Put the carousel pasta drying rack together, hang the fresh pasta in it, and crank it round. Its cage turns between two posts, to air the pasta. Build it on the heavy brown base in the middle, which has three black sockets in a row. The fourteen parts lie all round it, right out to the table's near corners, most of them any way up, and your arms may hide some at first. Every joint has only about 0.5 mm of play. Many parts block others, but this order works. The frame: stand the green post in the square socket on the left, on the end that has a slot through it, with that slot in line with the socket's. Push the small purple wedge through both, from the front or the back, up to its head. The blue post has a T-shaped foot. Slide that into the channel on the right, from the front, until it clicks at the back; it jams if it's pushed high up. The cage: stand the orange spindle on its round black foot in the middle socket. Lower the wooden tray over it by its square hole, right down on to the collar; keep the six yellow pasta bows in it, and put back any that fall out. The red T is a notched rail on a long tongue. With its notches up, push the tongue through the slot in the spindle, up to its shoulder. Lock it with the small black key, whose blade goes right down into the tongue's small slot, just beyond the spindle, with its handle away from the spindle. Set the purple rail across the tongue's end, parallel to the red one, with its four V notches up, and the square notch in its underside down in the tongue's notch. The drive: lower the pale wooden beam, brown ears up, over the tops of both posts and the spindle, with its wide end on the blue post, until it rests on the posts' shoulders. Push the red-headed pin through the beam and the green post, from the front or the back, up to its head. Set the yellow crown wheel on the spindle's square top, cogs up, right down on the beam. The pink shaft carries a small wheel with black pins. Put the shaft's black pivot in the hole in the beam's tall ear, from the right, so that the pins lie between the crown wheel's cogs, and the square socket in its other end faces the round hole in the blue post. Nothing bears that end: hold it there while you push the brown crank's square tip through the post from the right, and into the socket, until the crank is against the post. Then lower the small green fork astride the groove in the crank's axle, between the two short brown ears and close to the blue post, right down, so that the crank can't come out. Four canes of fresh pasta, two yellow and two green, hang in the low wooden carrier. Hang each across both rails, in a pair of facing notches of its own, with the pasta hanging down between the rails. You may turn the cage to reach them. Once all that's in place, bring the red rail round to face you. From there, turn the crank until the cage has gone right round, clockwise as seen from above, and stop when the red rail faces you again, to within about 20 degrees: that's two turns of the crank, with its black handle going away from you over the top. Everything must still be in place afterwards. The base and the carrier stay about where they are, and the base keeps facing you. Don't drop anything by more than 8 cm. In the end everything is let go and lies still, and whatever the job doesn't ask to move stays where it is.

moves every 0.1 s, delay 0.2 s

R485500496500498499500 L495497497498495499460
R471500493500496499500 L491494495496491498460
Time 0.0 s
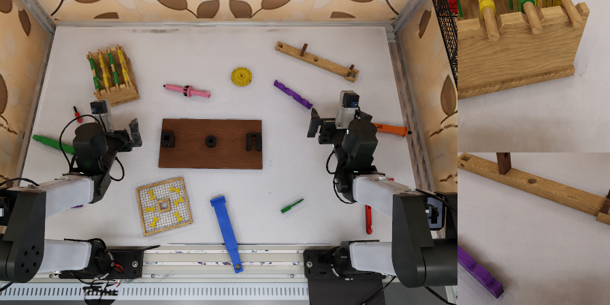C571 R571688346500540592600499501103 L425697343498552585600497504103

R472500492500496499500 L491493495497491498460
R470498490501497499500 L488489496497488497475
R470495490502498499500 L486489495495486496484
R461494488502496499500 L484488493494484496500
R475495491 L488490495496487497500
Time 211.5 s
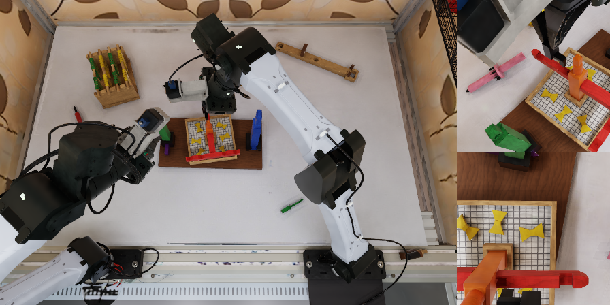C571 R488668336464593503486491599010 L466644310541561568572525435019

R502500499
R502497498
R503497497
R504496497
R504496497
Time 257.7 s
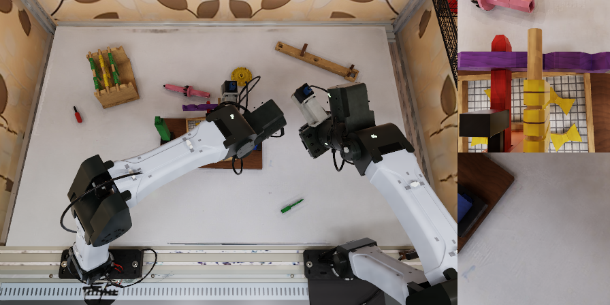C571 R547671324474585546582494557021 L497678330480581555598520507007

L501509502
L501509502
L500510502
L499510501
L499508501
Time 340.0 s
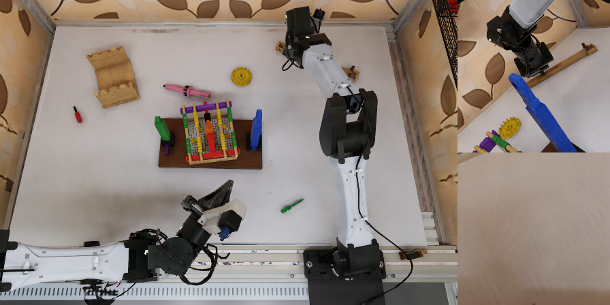C571 R562705406529578556589500454010 L504655289556507582570549448000

R468451476505493499491
R466453477507493499491
R476464488507495499491
R479466491508496499491
R480465490508496499491
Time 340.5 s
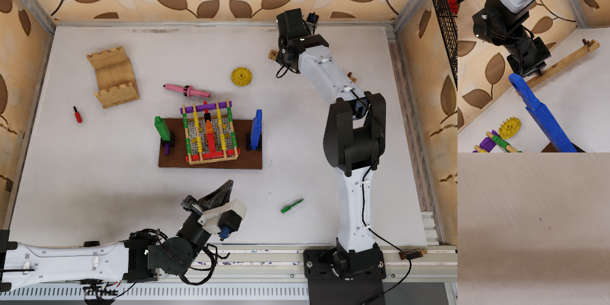C571 R552695392525581553591499459010 L504655289556507582570549448000

R478463482507495498491
R479461490508495498491
R474453484509494498491
R472449476508494498491
R468445465506493498491
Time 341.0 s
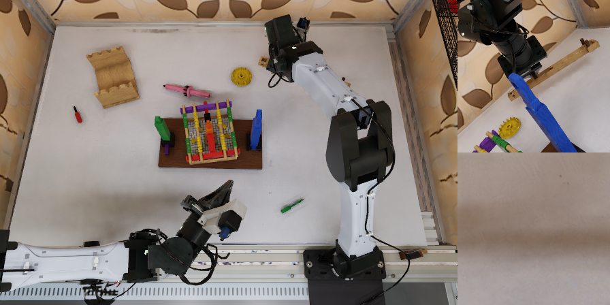C571 R544689383521580556593501463010 L504655289556507582570549448000

R464438463506491498491
R466435463506491498491
R470438462504491497491
R471442462503491497491
R469442464503490497491
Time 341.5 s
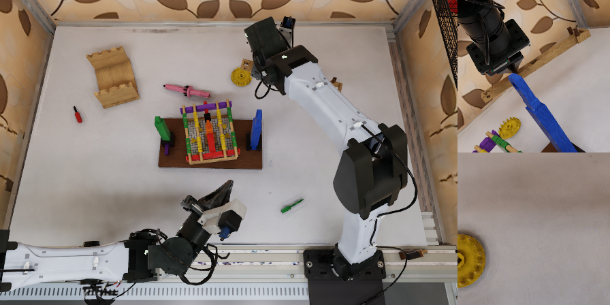C571 R530670367514579560596503473010 L504655289556507582570549448000

R465439465504490497491
R462438466505489498491
R464447469505491498491
R468459472504492497491
R472467476503493497491
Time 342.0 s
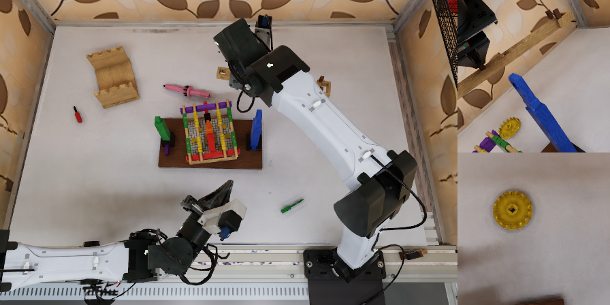C571 R513652352505578562599504487010 L504655289556507582570549448000

R482477486503495496491
R478486488503496496491
R472496488502496495491
R462498485502494495491
R469497490502495496491
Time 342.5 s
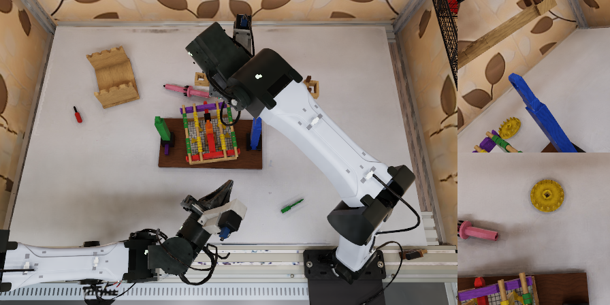C571 R503643342500578563600505493010 L504655289556507582570549448000

R471498490503496497491
R471499490503496497491
R467500490504496497491
R462503488504495497491
R466505489503496497491
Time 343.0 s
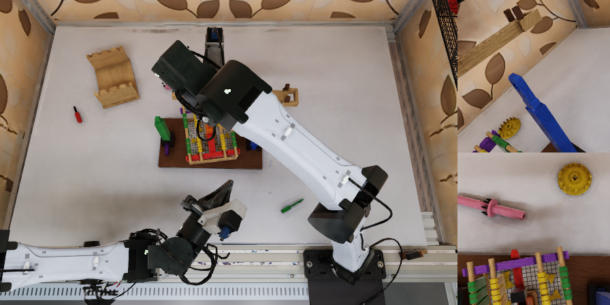C571 R490643335496578562600505500010 L504655289556507582570549448000

R475504493503497496491
R480504496504498496491
R484505498504498496491
R486505499504498497491
R488506501504498497491
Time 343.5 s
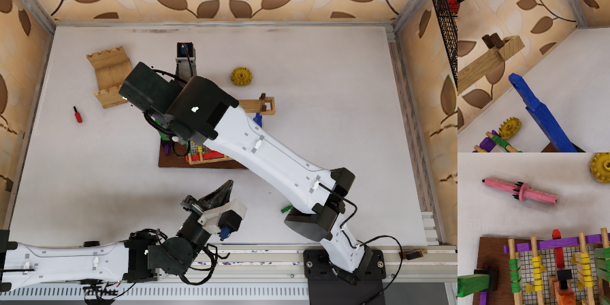C571 R480645329495579562600504503010 L504655289556507582570549448000

R490506504505498498491
R491509505505498497491
R492506505505498498491
R492496505506498501491
R492493506507498502491
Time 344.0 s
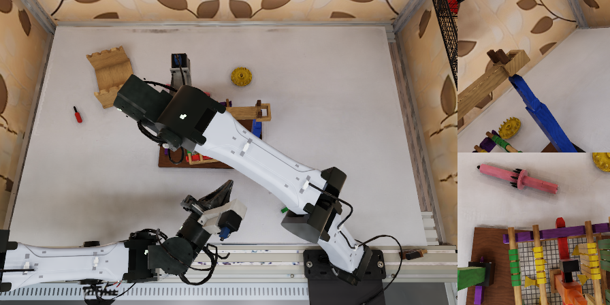C571 R479652328498580560600500504010 L504655289556507582570549448000

R494490505507498502491
R493487504506498503491
R491486503505497504491
R492487503505497503491
R492487503505497503491
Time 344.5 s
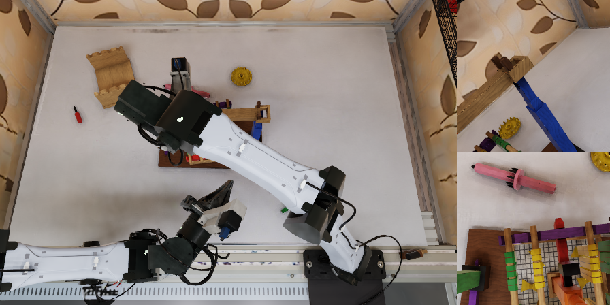C571 R479653329499579561600499503010 L504655289556507582570549448000

R493487503505497503491
R494489502504498502491
R497490501503498501491
R499492501503498500491
R500493502
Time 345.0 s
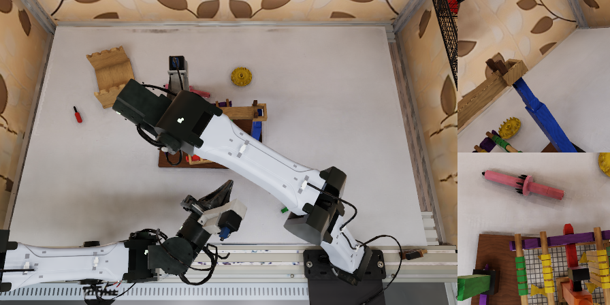C571 R477652329496578563600502504010 L504655289556507582570549448000

R501494502
R502497501
hold
R501502500
R501503500
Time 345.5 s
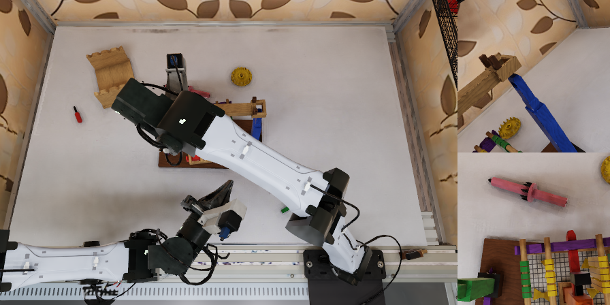C571 R476650330494576565600503506010 L504655289556507582570549448000

R501502500
R501503499
R501503499
R500502500
hold
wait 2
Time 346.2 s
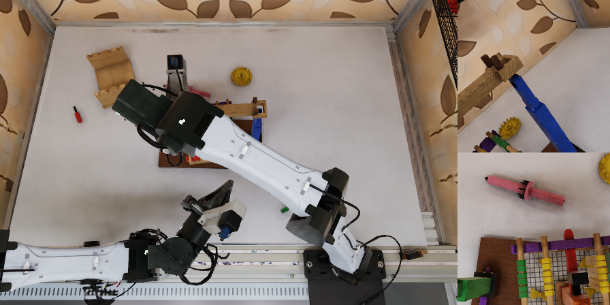C571 R477651330495576565600502506010 L504655289556507582570549448000

R500501501499501501491
R501503502
R501504501498501501491
R501505501
R501505501
R501506501
R500506501
R501506501
R501505501
R501506501
R500505500
R500503500
R500501500
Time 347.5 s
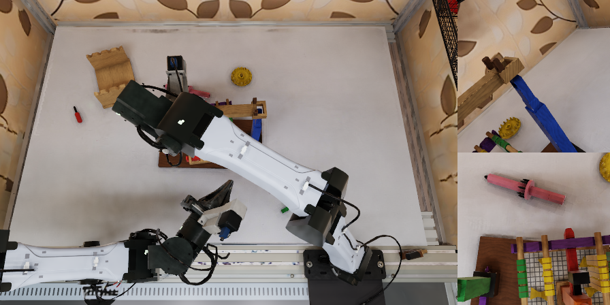C571 R477652329496577564600501506010 L504655289556507582570549448000

hold
R501502500
R501502500
R500503500
R500503501
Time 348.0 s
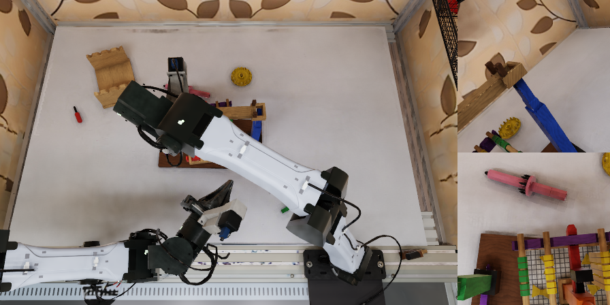C571 R477653329495577563600502505010 L504655289556507582570549448000

R499505501
R499507500
R499505500
R499504500
R498504500
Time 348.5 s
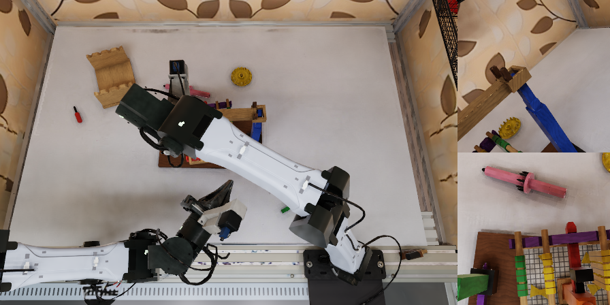C571 R477656329496578563600501505010 L504655289556507582570549448000

R498502500
hold
hold
hold
hold
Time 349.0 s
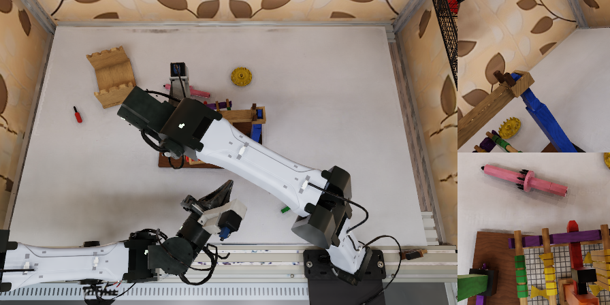C571 R477657329495577563600502505010 L504655289556507582570549448000

R499502500
R500504500
R500507499
R499507499
R498506500
R499505500
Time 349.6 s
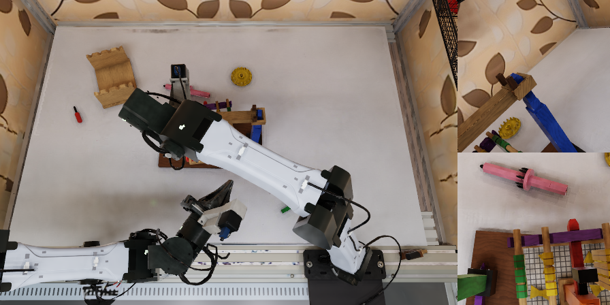C571 R477659329495578563600502505010 L504655289556507582570549448000

R499505500
R500504500
R499503500
R499502500
hold
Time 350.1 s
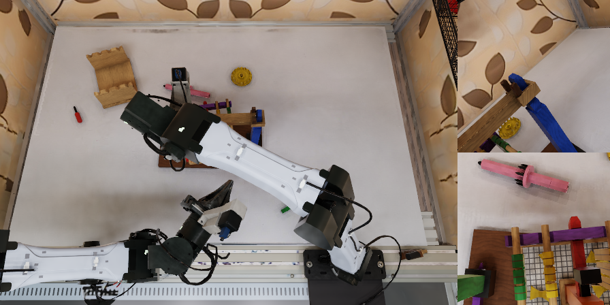C571 R477661329495578563600502505010 L504655289556507582570549448000

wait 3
R501500502500501500491
R502500504
R502499505499502500491
R501499505499503500491
R500499505499503500491
R500503505499503499491
R501509505498503498491
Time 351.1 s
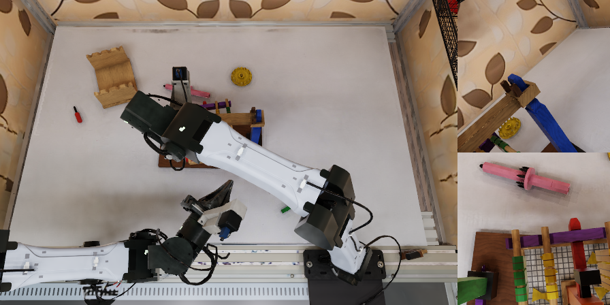C571 R476659330494577564600505503010 L504655289556507582570549448000

R501512506498503497491
R500513506498504497491
R500514507497504496491
R500516507497503495491
R500516506497503495491
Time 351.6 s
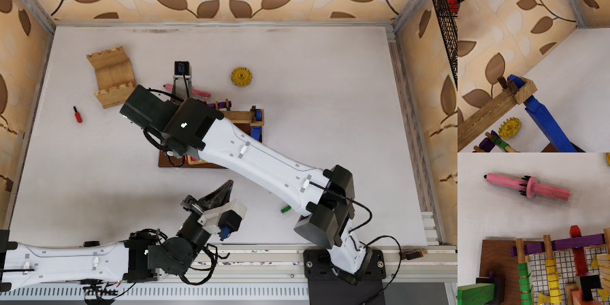C571 R477657331494577564600507500010 L504655289556507582570549448000

R501517504498502495491
R500518504498502495491
R500520503498502495491
R499521502498501495491
R498523502498501495491
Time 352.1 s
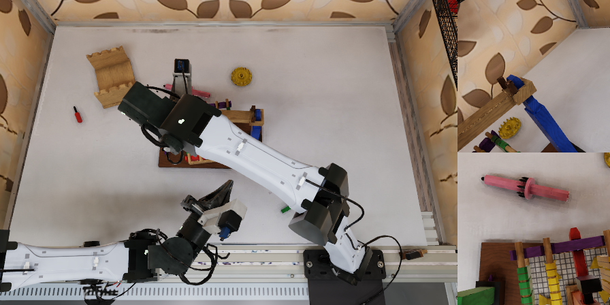C571 R476658332496577564600507498010 L504655289556507582570549448000

R498526502498501494491
R498528502498501494491
R499530502498501494491
R498531502498501495491
R497532501497501495491
R497534497494499495491
R495535495492499496491
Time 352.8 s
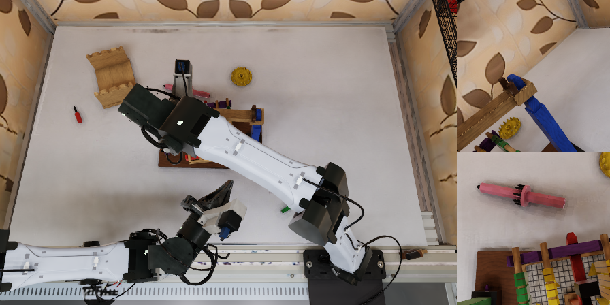C571 R477658334498574567600506496010 L504655289556507582570549448000

R495535494492498496491
R495535494492498496491
R495535494492498496491
R495535494491498496491
R495535494491498496491
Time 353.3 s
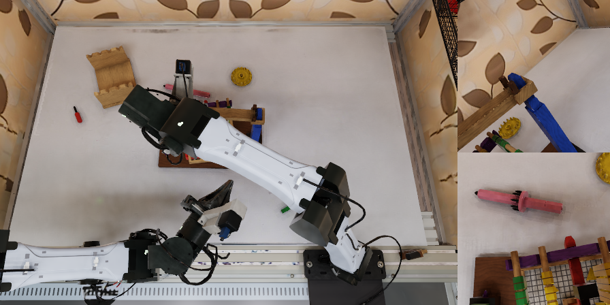C571 R477658334498573568600506496010 L504655289556507582570549448000

R495535494491498496491
R495535494491498496491
R495534494491498496491
R495534494491498496491
R495534494491498496491
R495534494491498496491
R495534494491498496491
R495534494491498496491
R500500500500500500491
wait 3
R499501499
R498501498499499500491
R497503496498498500491
R496504495496497499491
R496506494495496499491
R495508493495496499491
R495510492494496498491
R495512491493495498491
R494512491493495498491
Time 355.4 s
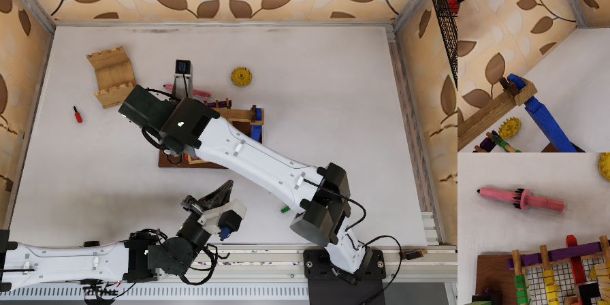C571 R477658334498574567600507496010 L504655289556507582570549448000

R494513491493495497491
R495513492494496497491
R495513493494496497491
R496513494495497497491
R496513494495497497491
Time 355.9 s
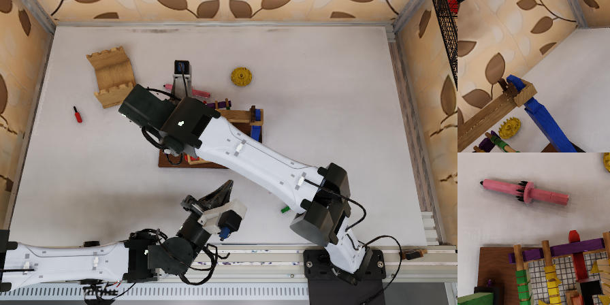C571 R476658333496576565600507498010 L504655289556507582570549448000

R496513495496498497491
R496513495496498497491
R496512496496498497491
R496512496497498498491
R496511496497498498491
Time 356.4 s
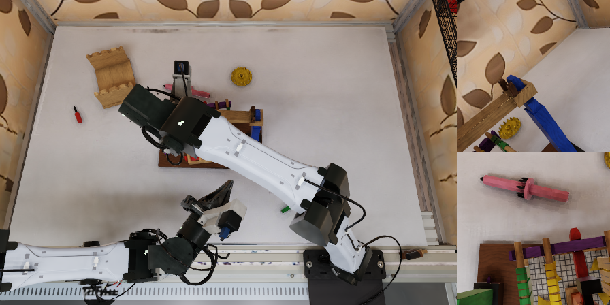C571 R476659332496577564600506499010 L504655289556507582570549448000

R497511497498499499491
R497511497
R497510498
R497510498
R497510498
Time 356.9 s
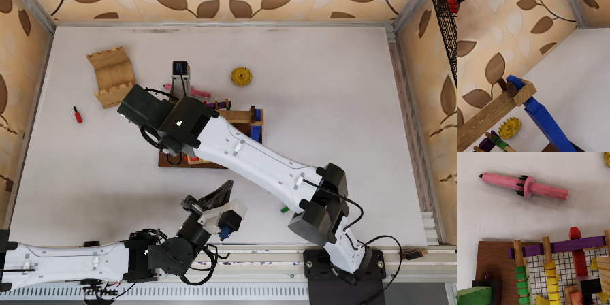C571 R476659332496577564600505500010 L504655289556507582570549448000

R497510498
R497510498
R497510498
R497510498
R497510498
R497510498
R498504497499499499491
R499499497500498500491
R499499495500496499491
R498499493500495499491
R499500494499496499491
R499500494499497500491
R500501497
R501501499499499500491
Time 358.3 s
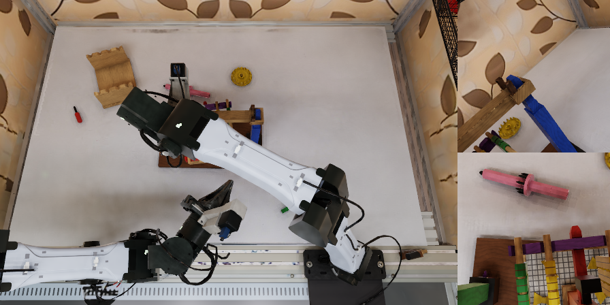C571 R476659331496577564600503502010 L504655289556507582570549448000

R501502499499500500491
R500503500
R500503501498501500491
R500503502
R500504503499502500491
R501504504
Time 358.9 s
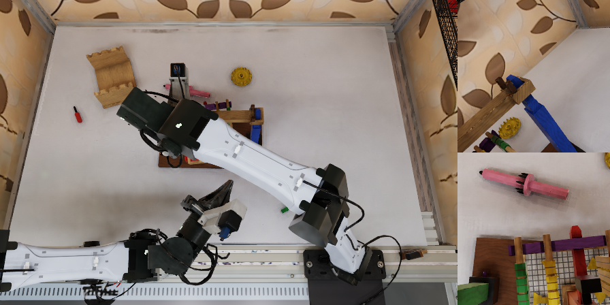C571 R476659331497577564600502502010 L504655289556507582570549448000

R501504504
R502505505499503501491
R502505505499504501491
R502506505499504501491
R502506506499505501491
R502507506499505501491
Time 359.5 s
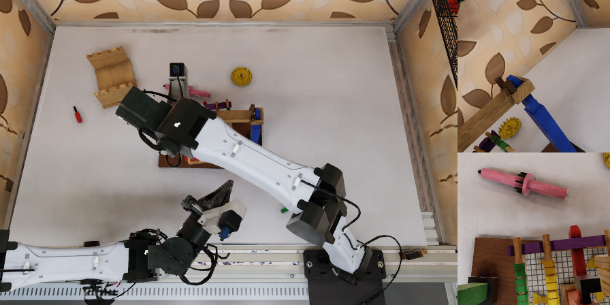C571 R476659331497577564600502502010 L504655289556507582570549448000

R502508507499505501491
R502509507499505502491
R502513506499504501491
R501517505499504501491
R501517505499504501491
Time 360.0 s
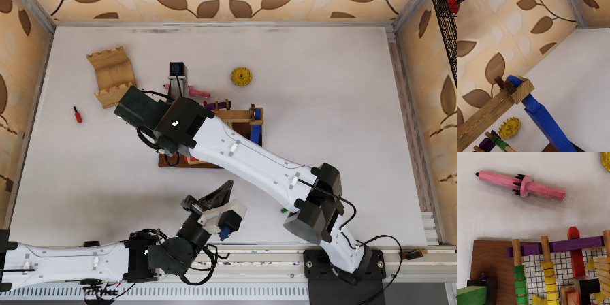C571 R476659332499577564600501501010 L504655289556507582570549448000

R500520504498503501491
R499523501497502500491
R498525500496502500491
R498527500495501501491
R497530499494501501491
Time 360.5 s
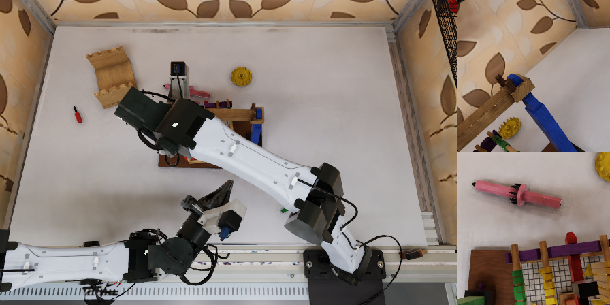C571 R476659333500574567600501498010 L504655289556507582570549448000

R497531499493501501491
R495533498491501502491
R495532498491501502491
R495532498491501501491
R495532498491501501491
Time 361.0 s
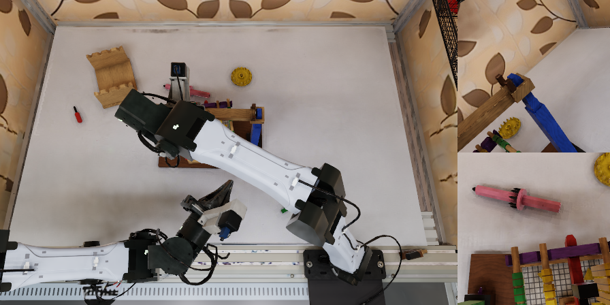C571 R476659333500573569600502498010 L504655289556507582570549448000

R495532498491501501491
R495532498491501502491
R495532498491501501491
R495532498491501501491
R495532498491501501491
R495532498491501502491
R495532498491501501491
R495532498491501501491
R495532498491501501491
R495532498491501501491
R500500500500500500491
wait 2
R501501501
R502501503
R502501502
R502500502
R503499502498500500491
R501500500497499501491
R500501498496498501491
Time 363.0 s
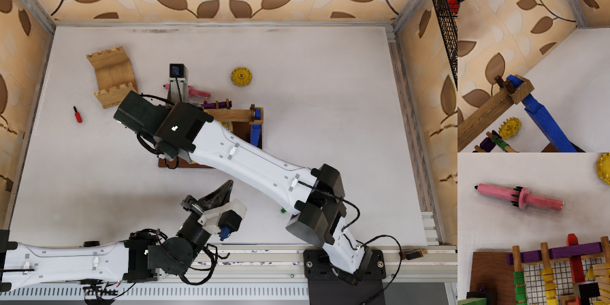C571 R476659332500573568600501499010 L504655289556507582570549448000

R499503497495498502491
R498504495494497503491
R497504495494497503491
R497505494493497503491
R497505494493497503491
